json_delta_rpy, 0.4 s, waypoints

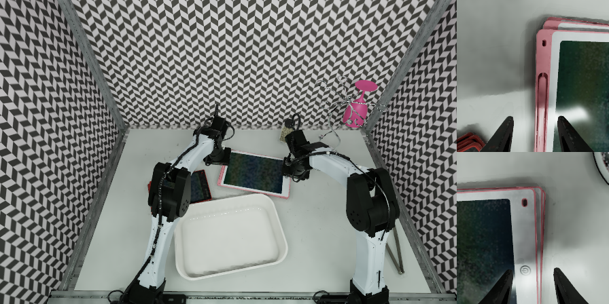R 456 -168 41, 32 2 -95, -21 -97 -10, 43. L 511 108 43, 27 -15 -95, -18 -98 10, 44. Camera -120 75 882, 63 0 -77, 1 -100 0

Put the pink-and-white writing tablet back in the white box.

{"right": {"position": {"x": 1.1, "y": 5.0, "z": 3.4}, "rotation": {"roll": 0.0, "pitch": -0.5, "yaw": 1.1}, "grip": 0.55}, "left": {"position": {"x": -4.0, "y": -12.8, "z": 2.5}, "rotation": {"roll": 0.0, "pitch": -0.5, "yaw": 0.2}, "grip": 0.63}}
